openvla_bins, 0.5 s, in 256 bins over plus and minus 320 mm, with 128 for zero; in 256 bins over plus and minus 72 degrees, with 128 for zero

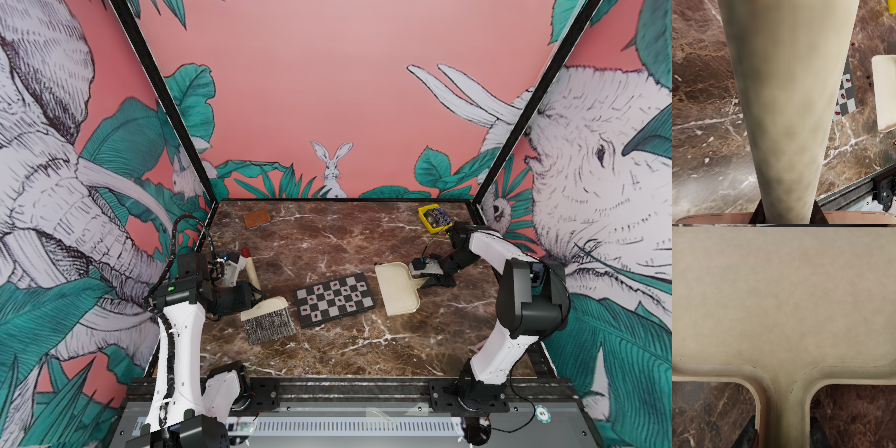R 276 187 867, -55 59 59, -12 -75 65, 25. L -204 192 716, 53 17 83, 82 -37 -45, 20. Camera 874, 0 -65 -76

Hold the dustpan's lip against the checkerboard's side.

119 120 141 129 122 119 0 143 129 134 184 170 172 0
